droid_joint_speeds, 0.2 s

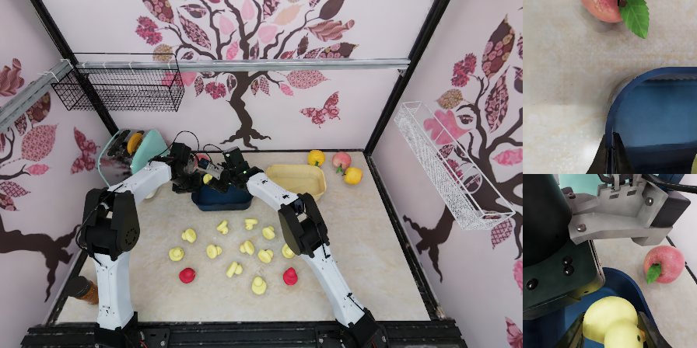R joints 35 147 126 -16 -25 -32, 513 138 93, 36 76 -55, 93 -28 22, 50. L joints -11 127 102 -44 3 -12, 501 205 51, 34 -10 -93, 2 -99 12, 6. Camera -64 -53 796, 65 -1 -76, -2 -100 0

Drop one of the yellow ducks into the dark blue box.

[0.00, 0.01, 0.03, -0.03, -0.01, 0.00, 0.24, 0.00, 0.00, 0.00, 0.00, 0.00, 0.00, 1.00]
